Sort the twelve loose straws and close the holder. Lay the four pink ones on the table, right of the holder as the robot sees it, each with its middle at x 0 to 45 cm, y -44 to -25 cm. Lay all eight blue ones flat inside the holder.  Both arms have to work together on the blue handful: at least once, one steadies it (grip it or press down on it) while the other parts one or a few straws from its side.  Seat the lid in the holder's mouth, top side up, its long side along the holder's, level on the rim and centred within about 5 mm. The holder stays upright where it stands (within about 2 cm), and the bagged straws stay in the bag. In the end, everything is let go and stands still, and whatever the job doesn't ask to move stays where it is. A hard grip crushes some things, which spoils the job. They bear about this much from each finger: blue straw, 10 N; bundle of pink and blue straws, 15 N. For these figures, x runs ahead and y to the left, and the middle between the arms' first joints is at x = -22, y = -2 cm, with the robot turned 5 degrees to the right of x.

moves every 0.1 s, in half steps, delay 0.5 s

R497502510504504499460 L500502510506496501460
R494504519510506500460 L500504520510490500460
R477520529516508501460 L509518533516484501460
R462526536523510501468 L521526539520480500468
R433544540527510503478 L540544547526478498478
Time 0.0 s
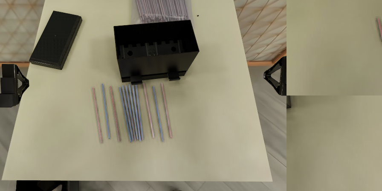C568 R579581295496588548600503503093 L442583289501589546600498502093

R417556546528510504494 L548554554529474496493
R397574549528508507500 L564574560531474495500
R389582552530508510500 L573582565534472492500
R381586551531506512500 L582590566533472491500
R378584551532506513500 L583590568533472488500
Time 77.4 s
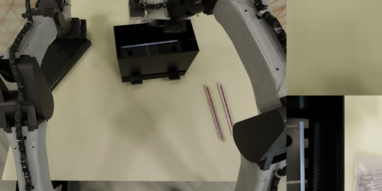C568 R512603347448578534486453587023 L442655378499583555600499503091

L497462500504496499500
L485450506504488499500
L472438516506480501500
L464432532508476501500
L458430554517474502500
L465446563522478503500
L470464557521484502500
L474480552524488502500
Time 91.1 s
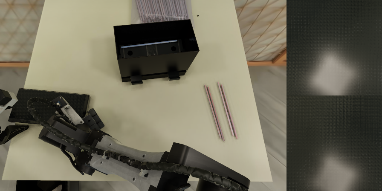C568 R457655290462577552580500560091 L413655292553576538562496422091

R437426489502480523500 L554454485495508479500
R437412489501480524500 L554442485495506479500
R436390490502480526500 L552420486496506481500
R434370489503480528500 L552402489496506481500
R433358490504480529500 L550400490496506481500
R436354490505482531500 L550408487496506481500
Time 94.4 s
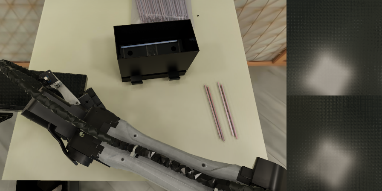C568 R463622293460577550578500563091 L419622293549577541563502422091

R548424514502464519500 L650438521494494472500
R548432517503466520500 L649446529494498475500
R544440522503468520500 L644452540497500475500
R541444529504468522500 L643452548499502478500
R539446536505468524500 L639450559503502480500
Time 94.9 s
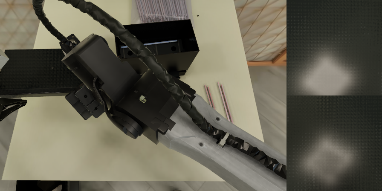C568 R482603300455577545571500571091 L438603295545576547570503428091

R538448541506470525500 L637450567506504481500
R535458541506468525500 L636460576507504480500
R532468543503468525500 L634466583508504481500
R527490543499466523500 L628468589511504482500
R525510541494466519500 L626466599518502484500
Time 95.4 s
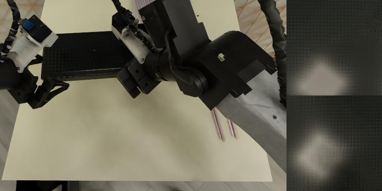C568 R505598310457580542569499572091 L461598303546577544570498429091

R512536526492468519500 L611474592522502483500
R501548514489470518500 L598482584525504484500
R476554495490470520500 L576486568527504483500
R461560484490472520500 L557488560528506481500
R451556474490472520500 L547482550528506481500
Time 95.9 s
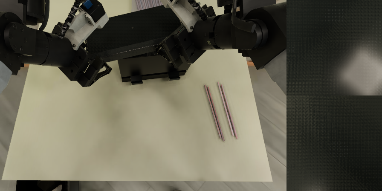C568 R526592325455576547569497572091 L483600314547580537570492429092

R449546468487474520500 L543474545531508482500
R449528468489476518500 L543458548533508481500
R449522465487476520500 L545450547532510483500
R450520463486476518500 L543444545532510483500
R450522460484476519500 L544444542531510482500
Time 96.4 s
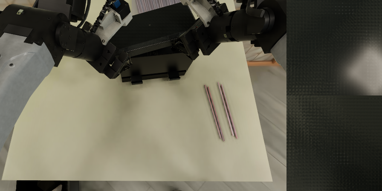C568 R534600333453576546567496574091 L492609320546581536572490431092

R450524460483476518500 L543444541531510482500
R452524459482478519500 L543444541530510483500
R451524457482478519500 L544444539530510483500
R451524457482478519500 L544444539530510483500
R452522459482478519500 L541444539530510483500
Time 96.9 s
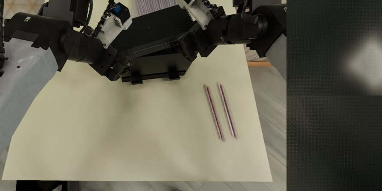C568 R534601334453574547566495575091 L492611321546581537572490431092

R452520459483478518500 L541444539530512483500
R452518459483478518500 L541444539530512483500
R452522456483478518500 L543446538530512483500
R455526453484480519500 L545448537530514483500
R457534449484482519500 L548450534530516483500
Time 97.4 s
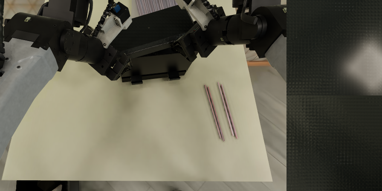C568 R534602334453574547566495575091 L492611321546581537573490432092

R459532445484484519500 L551454532530518483500
R458520447490484520500 L551458529530520483500
R456510451493484520500 L555462527530520483500
R456506458497484520500 L556462528530520483500
R455508463497484520500 L556462528530520483500
R455510466497484520500 L555460527530520483500
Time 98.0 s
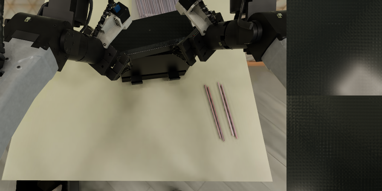C568 R535607333453576545567497574091 L492611321546581537573490432092

R453510467499482518500 L553464525528520481500
R453510470499482518500 L554466522527520483500
R452516469497482520500 L553468521525520484500
R451520467493482518500 L553466518524520482500
R451522464490480517500 L552468516522520483500
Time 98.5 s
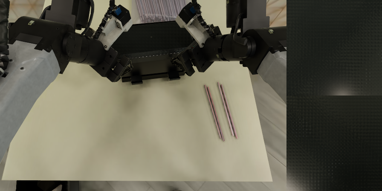C568 R536614330454577544568500573091 L493613322546580537572491431092

R450520460488480517500 L552468513521520485500
R451520457486480518500 L551466512520520483500
R449518455485480516500 L551466512520520483500
R451518454485480516500 L550466510520518483500
R451518454485480516500 L550466510520518483500
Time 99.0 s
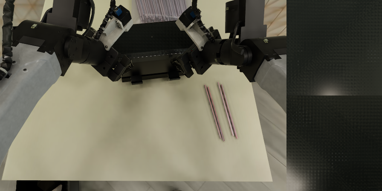C568 R537615331454574548569496572091 L493614323547579540572493431092

R451518454482480516500 L550466510518518484500
R451518451482480516500 L550466510518518484500
R451518451482480516500 L552464509518518484500
R455516453482480516500 L547468510518516484500
R461514457482478513500 L543470508518514487500
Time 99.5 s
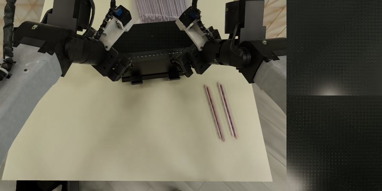C568 R537616332454573549569495572091 L493614323547579540571493430092

R474508462480478510500 L532476506517506490500
R487504470480476507500 L521482505515496494500
R503498478479476505500 L510488503512488496500
R516498485482478503500 L494488509512480499500
R528496487484482502500 L484490512511476502500
R537496490487486500500 L473492517511474504500
R535502487488492501500 L471484524512476506500
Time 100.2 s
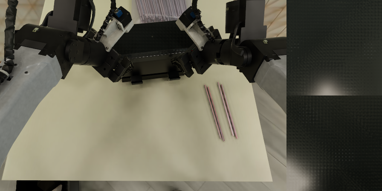C568 R537615332454574548568495573091 L494615323547578541571494430092

R535510487488498501500 L470476530515480504500
R524516485487498502500 L473472530515482504500
R515514486488500501500 L474472529516484501500
R512512489488500501500 L476472528516486501500
R513510490491502502500 L476472528516486501500
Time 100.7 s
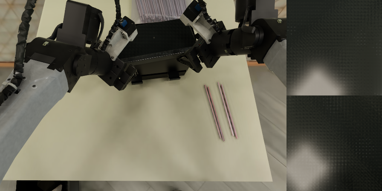C568 R540612333449576540560497580091 L496618319544579541574493433092

R514508492491502502500 L479476523513488500500
R514510492491502502500 L485486516508492501500
R512508493491502502500 L488496511504494502500
R506506495494502502500 L492502506
R502502496 L496504501
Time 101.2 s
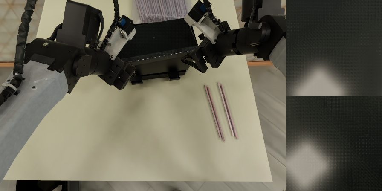C568 R542613332449577538558498581091 L495617320542579544577495436092

L499504498
L500504497
hold
hold
R499500506 L501502502
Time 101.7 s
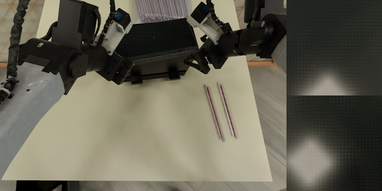C568 R544614331449578536559502581091 L493614323540577551579499439092

R499500508 L501502504
R498500517 L500502510
R497500522 L499502516
R495500524 L498502521
R495502521 L501502524
R494502519 L502500526
R494502519 L503500525
R493502518 L504500522
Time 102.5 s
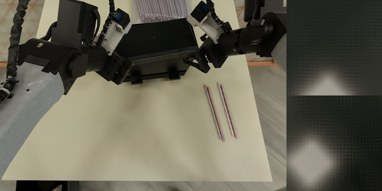C568 R544614332448578536559502581091 L492614323539577551580499440092

R494502515 L504502519
R494502509 L505502514
R495502506 L506502511
R495502504 L506502508
R496502501 L506502508497506500500
